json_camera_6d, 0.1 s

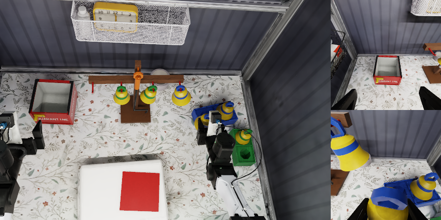R 159 42 1135, -13 -71 69, 99 -6 13, 53. L -427 45 889, -9 -70 71, 99 0 13, 92. Camera 1205, 12 -42 -90
{"right": {"position": [0.159, 0.042, 1.135], "rotation": [0.057, -0.697, -0.715, 0.990, -0.055, 0.132], "gripper": 0.053}, "left": {"position": [-0.427, 0.045, 0.889], "rotation": [0.090, -0.716, -0.692, 0.992, 0.001, 0.128], "gripper": 0.092}}

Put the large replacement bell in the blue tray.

{"right": {"position": [0.167, 0.023, 1.155], "rotation": [0.042, -0.701, -0.712, 0.983, -0.098, 0.154], "gripper": 0.011}, "left": {"position": [-0.427, 0.045, 0.889], "rotation": [0.090, -0.717, -0.692, 0.992, 0.001, 0.128], "gripper": 0.092}}
